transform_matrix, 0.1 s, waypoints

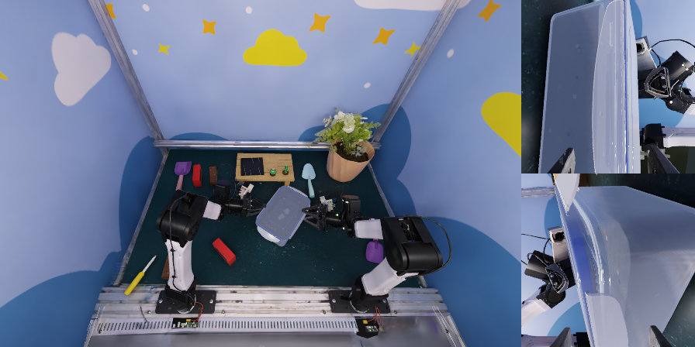R 307 -148 78, 34 88 -33, -20 -28 -94, 52. L 338 39 77, 2 -97 -22, -15 -22 96, 51. Camera -121 65 880, 63 -2 -78, -1 -100 2
right matrix: 0.920 -0.203 0.336 0.307 -0.384 -0.278 0.881 -0.148 -0.085 -0.939 -0.334 0.078; gripper: 0.052
left matrix: 0.988 -0.153 0.022 0.338 -0.013 -0.224 -0.975 0.039 0.154 0.963 -0.223 0.077; gripper: 0.051

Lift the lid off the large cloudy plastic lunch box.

right matrix: 0.919 -0.197 0.343 0.309 -0.388 -0.281 0.878 -0.148 -0.076 -0.939 -0.335 0.080; gripper: 0.047
left matrix: 0.989 -0.145 0.025 0.338 -0.007 -0.221 -0.975 0.039 0.147 0.964 -0.219 0.077; gripper: 0.050
